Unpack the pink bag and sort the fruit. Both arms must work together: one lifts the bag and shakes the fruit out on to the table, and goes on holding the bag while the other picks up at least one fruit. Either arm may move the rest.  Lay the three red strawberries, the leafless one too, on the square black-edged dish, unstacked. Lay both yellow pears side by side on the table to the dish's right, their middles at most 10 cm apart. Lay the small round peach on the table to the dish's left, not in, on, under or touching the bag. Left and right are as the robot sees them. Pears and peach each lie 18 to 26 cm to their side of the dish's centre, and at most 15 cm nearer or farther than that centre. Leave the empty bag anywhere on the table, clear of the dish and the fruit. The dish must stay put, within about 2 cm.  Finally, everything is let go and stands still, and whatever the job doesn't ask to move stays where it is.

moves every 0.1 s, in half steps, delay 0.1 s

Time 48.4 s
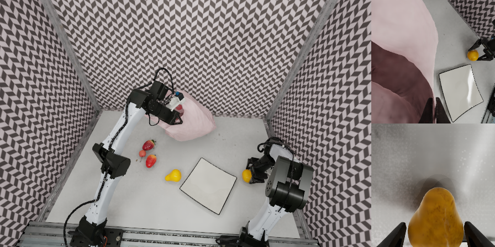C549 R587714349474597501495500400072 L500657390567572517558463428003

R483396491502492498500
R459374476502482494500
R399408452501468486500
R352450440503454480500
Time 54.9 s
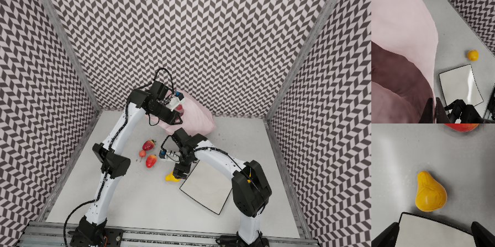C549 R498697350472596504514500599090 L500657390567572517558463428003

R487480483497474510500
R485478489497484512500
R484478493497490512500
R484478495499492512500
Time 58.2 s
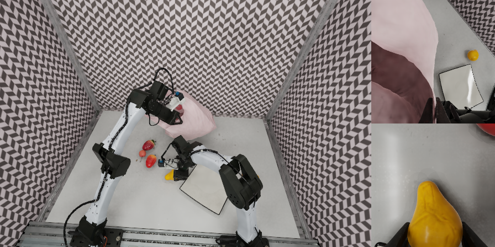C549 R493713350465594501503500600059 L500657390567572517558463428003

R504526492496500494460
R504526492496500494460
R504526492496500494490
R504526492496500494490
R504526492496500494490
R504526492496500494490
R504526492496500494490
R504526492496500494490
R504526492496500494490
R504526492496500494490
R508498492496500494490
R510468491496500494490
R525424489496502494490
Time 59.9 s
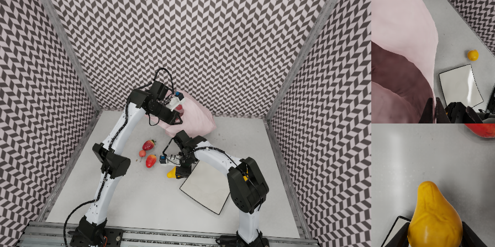C549 R502697348466594502508500600059 L500657390567572517558463428003

R676476458498526496490
R672498454496522496490
R662498459498520498490
R658492461500518500490
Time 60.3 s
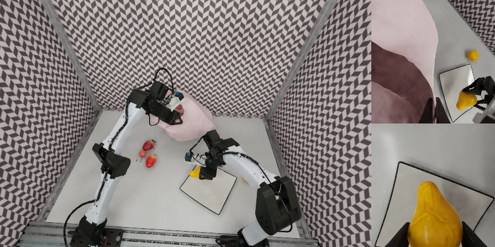C549 R531696343469595507527502596059 L500657390567572517558463428003

R654490459502518502490
R654492455500516502490
R651496451500514502490
R647496451498512502490
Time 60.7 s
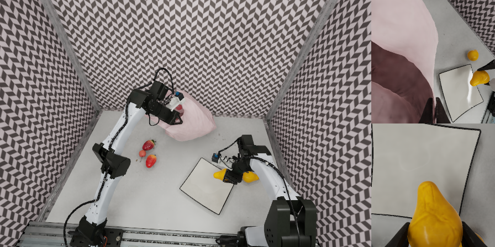C549 R559694340471595514545500590059 L500657390567572517558463428003

R645498449498510504490
R633506452498508504490
R624514459500506504490
R579540475500498504490
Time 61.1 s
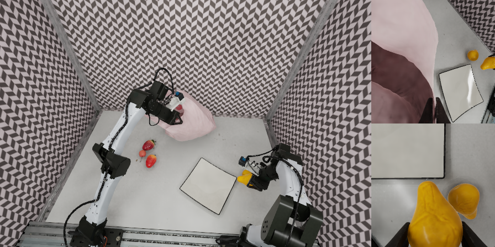C549 R585697333474595517558501582059 L500657390567572517558463428003

R543562489502494504490
R510570499504490504490
R496574500502492504490
R496552504504494502490
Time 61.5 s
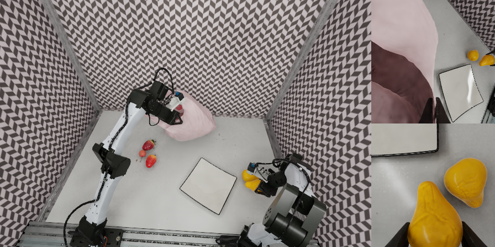C549 R590705331473595517557502582059 L500657390567572517558463428003

R500534508504496502490
R498520506
R496514500
R492510494
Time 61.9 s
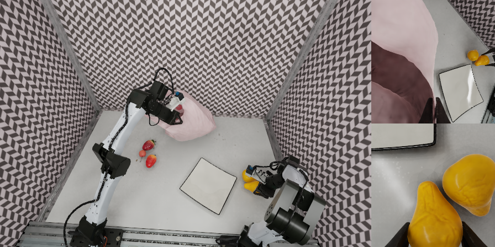C549 R591711332474595518556500583059 L500657390567572517558463428003

R490506493
R490506493498498506490
R487506491498498506490
R490504493498498506514
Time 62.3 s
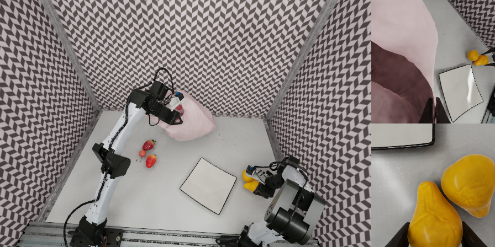C549 R591712332473595519556499583059 L500657390567572517558463428003

R494502494498500504511
R496500496498500502509
R498500496
R498500496
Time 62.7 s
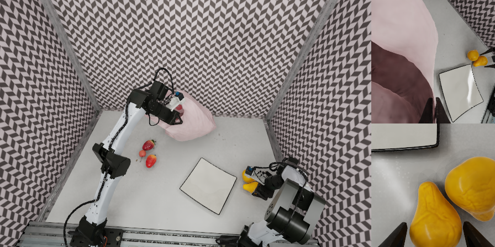C549 R590712332472594518555500583069 L500657390567572517558463428003

hold
hold
hold
hold
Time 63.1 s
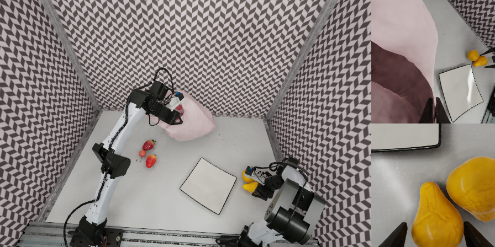C549 R590712332472594518555501583069 L500657390567572517558463428003

hold
R504468496 L504516500496498502498
R504468496 L504518498500496500498
R510438495 L506536496500494500498
R478408495504506492500 L508542492504490498498
R443382491505510488500 L512510499518488491498
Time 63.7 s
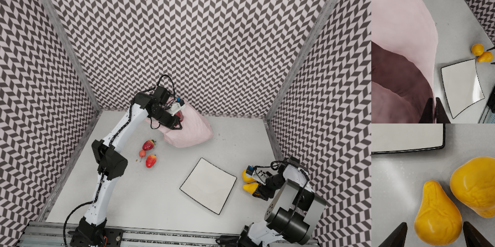C549 R590707331470594516556503583069 L499671386562578509562459433003

R389410482503518482500 L521486513525486487498
R353450479499526482500 L525500517521486491498
R338492473493536482505 L519496515516488493498
R345508479493548480505 L515480513514492493498
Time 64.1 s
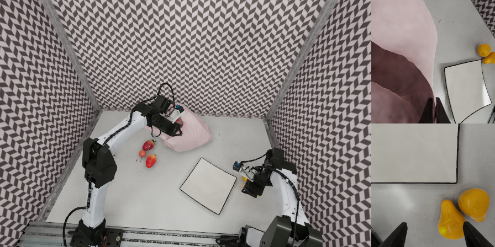C549 R565695327477596518553497584071 L501675386563576517564462433003

R355506494499556476505 L507474510510494495498
R360502510507564476500 L502472506510496495498
R359498520513568475500 L502472504508496496498
R352490531519568477500 L502472502508496498498
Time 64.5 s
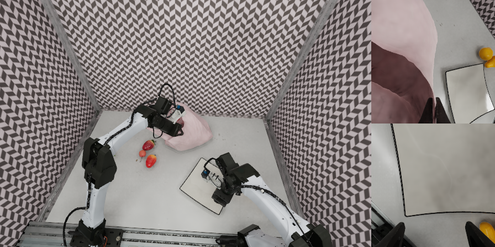C549 R538700319494599509560497580075 L502676387564575519565462434003

R336480548529566484505 L502470500508498498498
R333478552534564492505 L502474498506500498498
R340482575542566506500 L502480500
R345484597549564517500 L500492502
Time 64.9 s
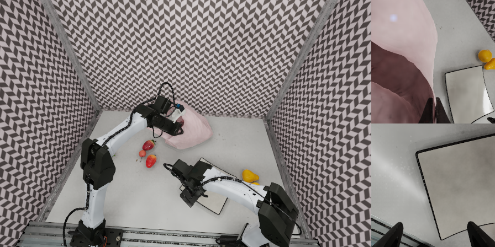C549 R510700322507599515574485565080 L502672387564574521565463434003

R355486625560562529500 L502498502
R354484645568560536500
R353480657575558542500
R347474659577554546500
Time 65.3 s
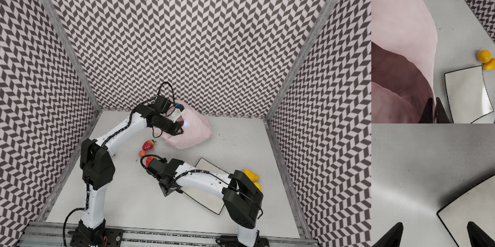C549 R490704338506594534590480539080 L502672387564574521565463434003

R351468651577550546500
R360462644573548546500
R379456627566542540500 L500506500
R394454612560538537500 L500506500
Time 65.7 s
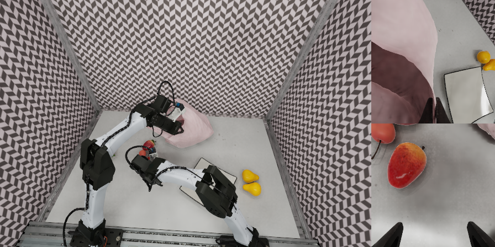C549 R470707356501582557598487516080 L502671388564573522565463433003

R433450580548530529500 L500508498
R459450552537520522500 L500508498
R480450533529514516500 L500510498
R482450527525512513500 L500508498
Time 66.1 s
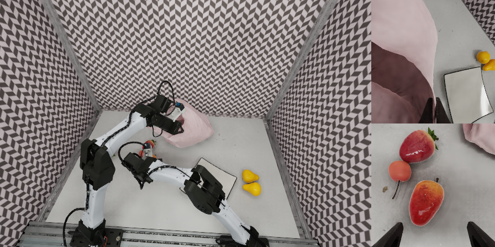C549 R463707363501576566599492507080 L502671388565573522565463433003

R481452525523510513500 L500508498
R481454523523508513500 L500508498
R485462519519506509500 L500508500
R491472515514506507500 L500508500
